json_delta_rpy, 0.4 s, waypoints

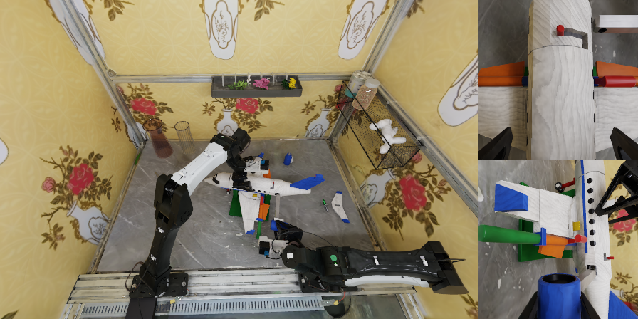R 152 -128 146, 83 35 -43, 49 -12 86, 36. L 344 -40 170, -9 -50 -86, -98 19 -1, 92. Camera -109 17 849, 64 -1 -77, -2 -100 0

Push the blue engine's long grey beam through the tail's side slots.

{"right": {"position": {"x": -0.4, "y": 2.0, "z": -1.5}, "rotation": {"roll": 0.0, "pitch": 0.3, "yaw": 0.3}, "grip": 0.24}, "left": {"position": {"x": -0.7, "y": -9.4, "z": -26.1}, "rotation": {"roll": 0.7, "pitch": 0.7, "yaw": -0.2}, "grip": 0.99}}
